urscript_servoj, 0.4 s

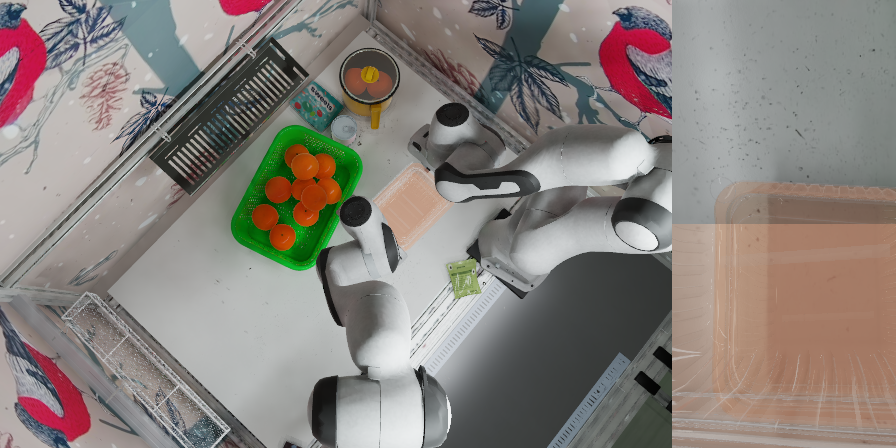R joints 14 -26 -15 -173 0 136 -40, 258 -283 167, -21 11 -97, 98 -5 -21, 63. L joints -7 3 -43 -145 -21 144 -73, 271 -52 170, -21 -14 -97, 98 -8 -20, 64. Camera 211 190 1523, 12 -14 -98, -74 -67 1
servoj([0.2413, -0.4571, -0.2577, -3.0192, 0.0045, 2.3689, -0.7038]) # right
rq_move(50) # right
servoj([-0.1165, 0.0479, -0.7502, -2.5357, -0.3711, 2.5082, -1.2760]) # left
rq_move(44) # left

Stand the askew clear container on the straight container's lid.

servoj([0.2665, -0.3204, -0.2488, -3.0012, 0.0082, 2.4852, -0.7140]) # right
rq_move(46) # right
servoj([-0.1437, 0.1983, -0.7333, -2.4894, -0.2775, 2.6068, -1.3485]) # left
rq_move(45) # left
